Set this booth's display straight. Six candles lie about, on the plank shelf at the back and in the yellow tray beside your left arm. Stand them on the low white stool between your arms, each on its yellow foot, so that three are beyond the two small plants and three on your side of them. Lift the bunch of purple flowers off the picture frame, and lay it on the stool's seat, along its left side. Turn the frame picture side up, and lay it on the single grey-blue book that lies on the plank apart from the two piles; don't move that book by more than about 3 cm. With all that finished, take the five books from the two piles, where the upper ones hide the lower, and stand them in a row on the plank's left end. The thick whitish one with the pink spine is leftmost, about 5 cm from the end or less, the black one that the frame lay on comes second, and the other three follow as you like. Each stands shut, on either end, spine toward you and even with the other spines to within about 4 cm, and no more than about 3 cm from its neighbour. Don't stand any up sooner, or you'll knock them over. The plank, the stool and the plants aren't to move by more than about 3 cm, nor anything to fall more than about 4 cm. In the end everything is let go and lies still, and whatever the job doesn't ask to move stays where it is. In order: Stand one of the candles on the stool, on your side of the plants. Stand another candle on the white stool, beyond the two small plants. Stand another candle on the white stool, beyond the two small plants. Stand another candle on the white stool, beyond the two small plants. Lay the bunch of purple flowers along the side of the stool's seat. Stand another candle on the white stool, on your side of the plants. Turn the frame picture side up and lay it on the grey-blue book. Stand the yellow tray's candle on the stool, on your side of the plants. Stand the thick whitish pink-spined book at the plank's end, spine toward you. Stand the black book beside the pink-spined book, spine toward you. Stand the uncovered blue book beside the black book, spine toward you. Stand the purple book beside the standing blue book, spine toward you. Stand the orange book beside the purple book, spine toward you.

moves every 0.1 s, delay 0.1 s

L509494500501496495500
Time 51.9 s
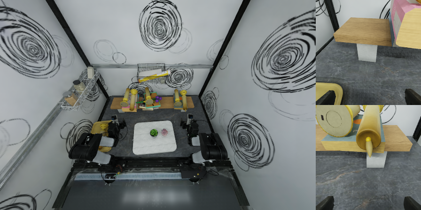C551 R564697370497528596600502503091 L408699366481528594598498520090

L518487499502493490500
L539474500502493485500
L551462502502491482500
L562459501499492481500
L564465496494492482500
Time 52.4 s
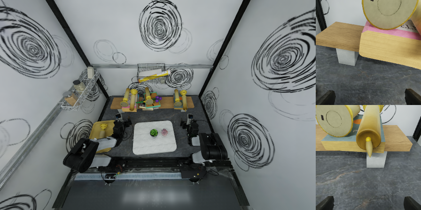C551 R564697370497528596600502503091 L426688367488525596597483517090

L562471493490492486500
L561472493488493489500
L560469497488494492500
L560471501487495495500
L555473508487496500500
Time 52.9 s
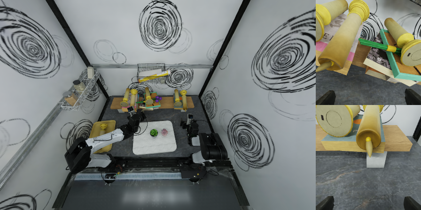C551 R564697370497528596600502503091 L460668368497532595592464515090

L550474513489497503500
L535486520490497505500
L524498525492498505500
L508511526494497505500
L500516525496498504500
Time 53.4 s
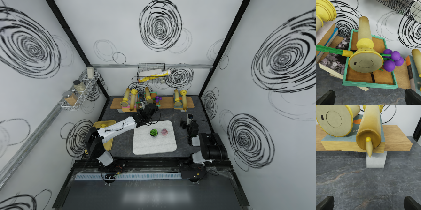C551 R564697370497528596600502503091 L481658376499541591591463518090

L493511518497497503500
L495503511
L500495505
L501495503
L501497503
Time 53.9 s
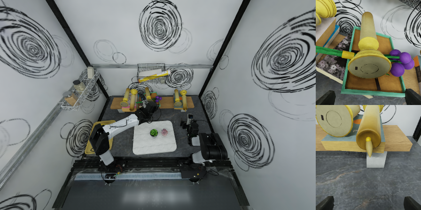C551 R564697370497528596600502503091 L480662381496544590592466521090

L500498502
L500499502
hold
hold
hold
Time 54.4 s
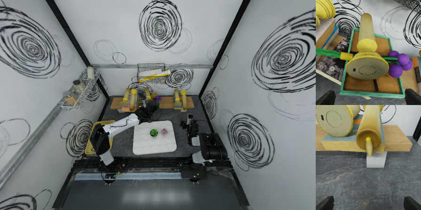C551 R564697370497528596600502503091 L481661382496544590592466521090

hold
L499498501
L499498501
hold
hold
hold
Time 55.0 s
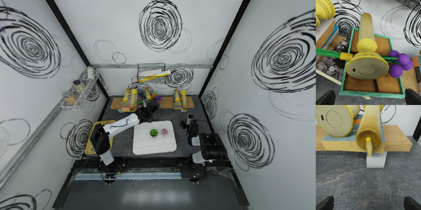C551 R564697370497528596600502503091 L481661382496544590592466521090

L498504511500501500500
L498508521499501500500
L498511529
L502510531
L505507526501503497500
L507504522502503497500
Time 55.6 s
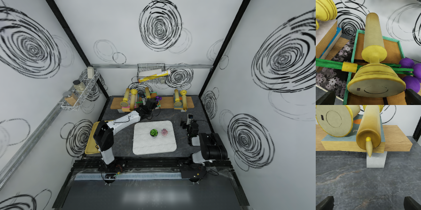C551 R564697370497528596600502503091 L477666391492546588592470524090

L507501518502502496500
L507500515502502496500
L506498510502502496500
L506497506502502497500
L506496503502502497500
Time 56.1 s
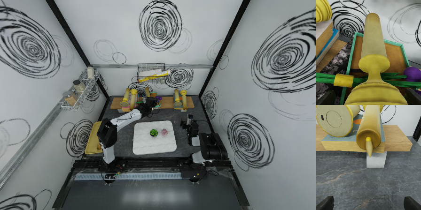C551 R564697370497528596600502503091 L477669396492546588592469524090

L507496502502502497500
L507497502502502497463
L506497502501502497463
L505498501501502498481
L504498501501502498484
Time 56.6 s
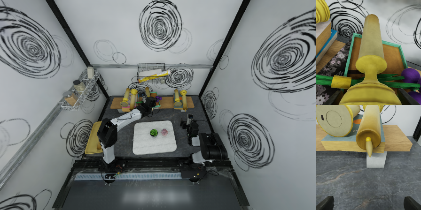C551 R564697370497528596600502503091 L478668397493545589592468523070

L503498500501501499484
L502499500501501499484
L500493498
L499487496
L499478493
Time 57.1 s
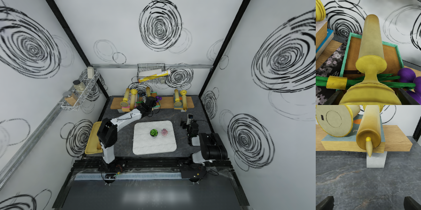C551 R564697370497528596600502503091 L479668397495545589592466522070

L498468491
L497464490
L496465488
L495473487
L495478488
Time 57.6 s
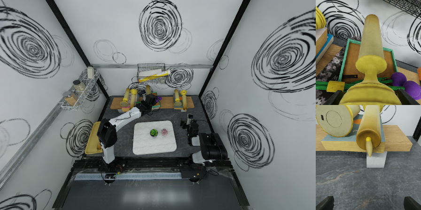C551 R564697370497528596600502503091 L479662397496545589592466522070

L495481490
L495482491
L495480492
L495480492502498499490
L496481494502498499490
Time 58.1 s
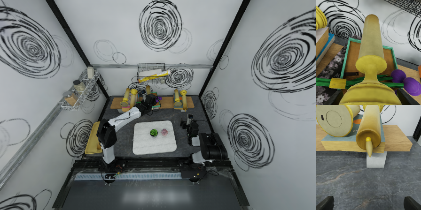C551 R564697370497528596600502503091 L479661396495547588592468522070

L496486496502498499490
L496495498
L497503499
L499506500
L500506500
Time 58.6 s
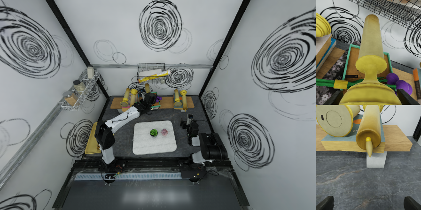C551 R564697370497528596600502503091 L478655394495544590591466522070

L500506501
L501505501
L501505501
L501505501
L501505501
L501505501
L501505501
R491492497502489492500 L506502492494511500490
R481485494503479484500 L511499483488522500490
R474471489507468474500 L510488467483536499490
R469462485510461468500 L506471453481545497490
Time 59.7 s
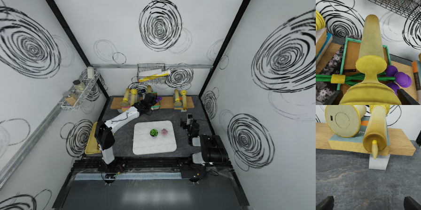C551 R562694369490527596599494512091 L480658392503551586594468515070

R468460482512459464494 L503454448489550495490
R466462480512457462494 L508448445496554492490
R465468476512458461494 L520460450504555492490
R465472473512458462500 L528475454509555492490
R463476471513459463500 L536505456511554494490
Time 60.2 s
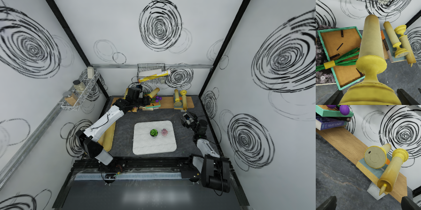C551 R554674364459519589572447545083 L479643377548557567587462469070

R463479470514460465500 L541522458513555493490
R462485472514461467500 L543534459514552492490
R462490474513463469500 L541535461516550489490
R458497478508467477500 L537529468516543487490
R453503482503470485500 L535526473515537487490
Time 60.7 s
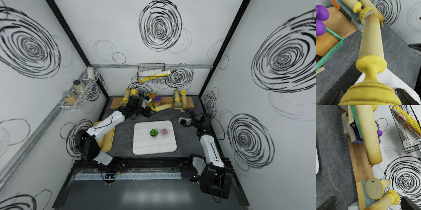C551 R543663357434527570519416550083 L490662361579553531556461427070

R459510489500479492500 L528518481513528488490
R467511497499487496500 L522510486511521489490
R481506500500493498500 L516498490509515490490
R492501502501497499500 L513491493507511491490
R499499502 L509489494505509493490
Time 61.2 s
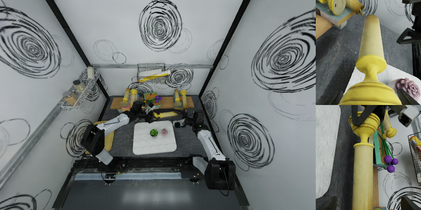C551 R529666354422534553498414552083 L496673357587546516534464413070

R499497502 L507491494504507494490
R499498501 L506494494503507495490
R499498501 L506494494502507496490
L505496494501506497490
L504497496500504498490
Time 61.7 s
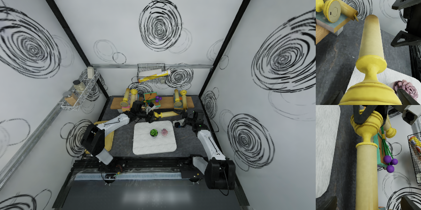C551 R529666354422533553498414551083 L497672357590542513529466411070

L503497498
R499498501 L501497499
R500498501 L501498501
L500498501
hold
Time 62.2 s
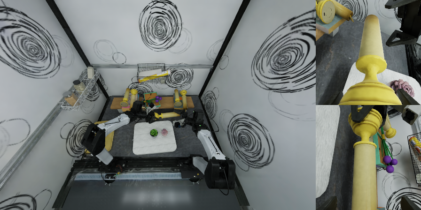C551 R529665355422533553498414551083 L498671355591541510526466410070

L500498501
L500498501
L500498501
L500499501
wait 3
R493505506499502500500
R486509512498504500500
R479513514498504500500
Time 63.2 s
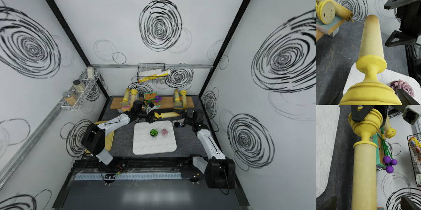C551 R528666356422533553497413550083 L498671355591540510526466410070

R479514515498504500500
R482514514499504500500
R485515512499503501500
R487513509
R488512506499502501500
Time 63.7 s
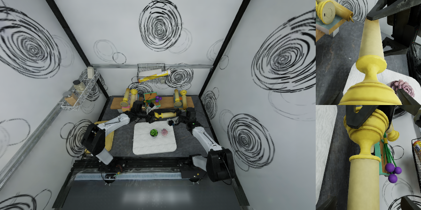C551 R519669360422534553496413549083 L498671356591541511526466410070

R492509503
R497508501
R501507500498502501460
R501508499497502501460
R501508498497502501461
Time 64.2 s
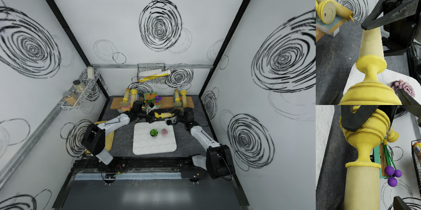C551 R516670362422533553496412548054 L498671356591540511526466410070

R501506498497501501481 L499502498
R501505498498501501485 L499502498
R501504499498501500485
R501503499498501500485
R501502500
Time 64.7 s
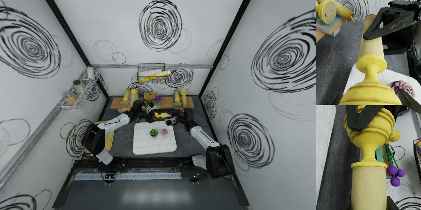C551 R516671362422533553497413550041 L498671356591541511526466410070

R501502500
R501502500
R501502499
R501502499
R500502499
R500502499
R500502499
R500502499
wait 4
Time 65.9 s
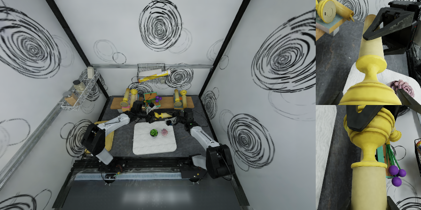C551 R516671361422534553497414551041 L498671356591541511527465410070

L500499501501500500521
L500499501501500500521
L500499501501500500516
R498495500503498501490
R498493500504498501490
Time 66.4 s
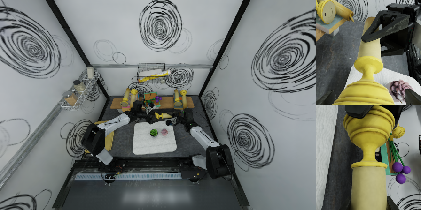C551 R517673361424536554498416554041 L498671356591541511526466410089

R498493500504498501490
R498493500504498501490 L487494499501500500500
R498494500504498501490 L475489497502501500500
R498495499503498501490 L453481497499494504500
R498496499502498500490 L437478499495487508500
R502490494504501494490 L427484505489470516500
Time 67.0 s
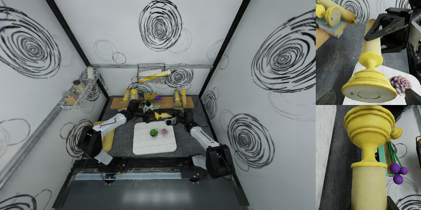C551 R517672362423534554498414552041 L490665356590540515529469410089

R506484488507505488490 L424493513484455524500
R509471473510507479490 L427497516482447527493
R513463463511510472490 L427496518483444527493
R518462451512509463490 L426499516485443526493
R524469442511508455490 L425500514487442525500
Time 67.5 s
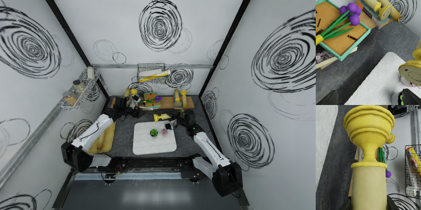C551 R516658351429536561485408537041 L465655361562561549575473439082

R528489441509505449490 L430503512490445524494
R532504443508502445490 L435504511492448523495
R534519453509500443490 L449516515492459520494
R535524462511498443490 L461528519492469517500
R535526473515496444490 L473533518493479513500
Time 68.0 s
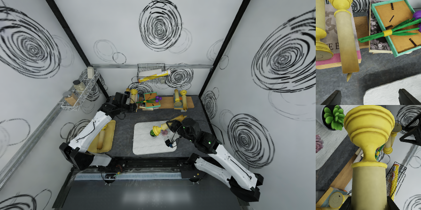C551 R516646323443553563440421513041 L447654367514574565599491490073

R534524481519495446490 L482530517496487509500
R530525491522495447490 L486519512498491505500
R527526497525494449490 L490512508499493504500
R524533502523495456490 L490508506499494503500
R521542504520496461490 L491508505499494503500
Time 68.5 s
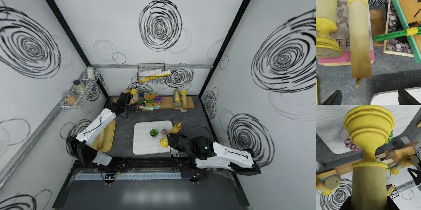C551 R519658311466567566407466486041 L444661371503578563600497499073

R520539507515499472490 L491508504499495503500
R516528509512501483490 L491508504499495503500
R512511510510503491490 L492507503499495503500
R508500510509502495490 L495506502499497503500
R506493509508502496490 L497504500
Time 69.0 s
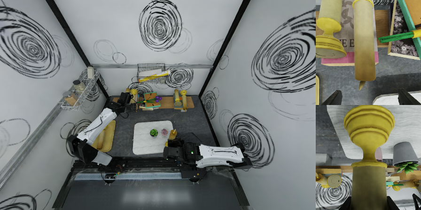C551 R522673311480568571402494479041 L442662372499578563600499503073

R508494508507502496490 L499502499
R509495508507502495490
R510495508507502495490
R509496507506502495490
R508498505505502495490
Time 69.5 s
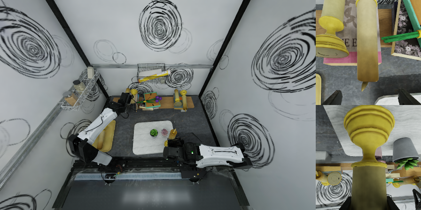C551 R522672312480565573402493480041 L441663373497578562600500504073

R506499503503501495490
R504500502501500497490
hold
hold
hold
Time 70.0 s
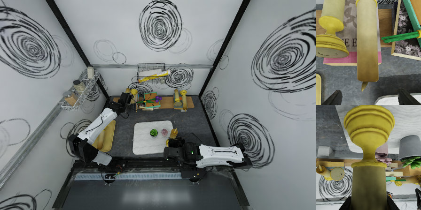C551 R524671313483563576402497481041 L441663373497578562600500504073

hold
R499507498 L499509506
R499513496498500501490 L498518513501501500500
R499517496 L499527520
R497516497 L499529525502502499500
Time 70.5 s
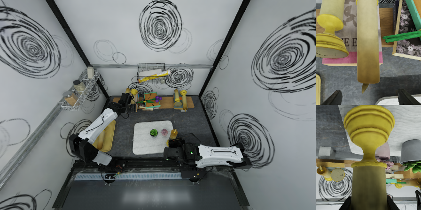C551 R525674313485564576402501480041 L441666373496578562600501505073

R495512497499501504490 L502523526503502499500
R494509498499501505490 L503516524504502498500
R494505498499501505490 L504509520504502498500
R494502499499501505490 L503508517504501498500
R495502498499501504535 L503505512503501498500
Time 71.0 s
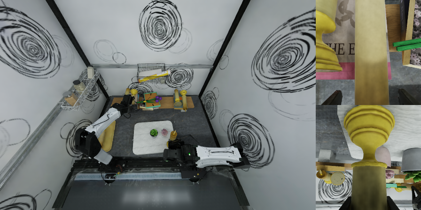C551 R524678313485564576402501480041 L440675380496578562600501505073

R496502498499501504535 L503504508
R497502498499501503524 L502502506
R497501499499501503500 L501502505
R498501499 L501502504
R498501499 L501503503
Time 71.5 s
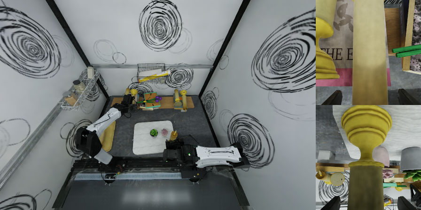C551 R524678312484564576402499481074 L440675382496577564600500505073

L501503502500502500460
L501502501500501500460
L501501501500501500471
L501500501500500500485
L501500501500500500485
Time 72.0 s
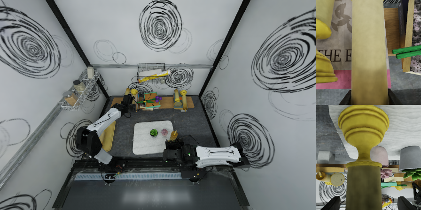C551 R523678312484563576402497481074 L440676383497577564600500504040

L500500501500500500485
R501496494499502503500
R503490488498504506500
R505484482498505506500 L500494499
R508477480498507505500 L500488497
R509478477495510507500 L500478494
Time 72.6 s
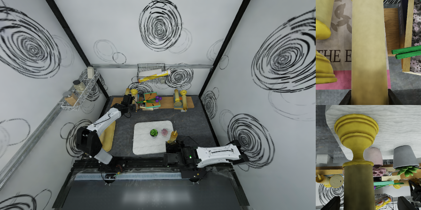C551 R522676307480565574402491481074 L441676383497577564600500504040

R511482476492513508500 L500468491
R506487478487522515500 L500465491
R499493479481530521500 L500465490
R491494485480537524500 L498474491
R485494489480541524500 L499480491
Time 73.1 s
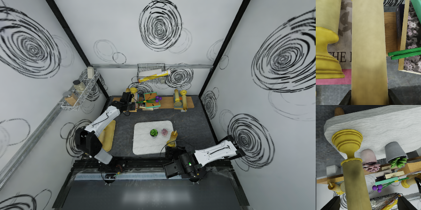C551 R520671297481571568404473501074 L440670382497578563600501504040

R480491497482544524500 L499483493
R478489505484545523500 L500483494
R478488514486546523500 L500482496503500499490
R477488520488546521500 L501481496504499498490
R479489527490547521500 L501482497504499498490
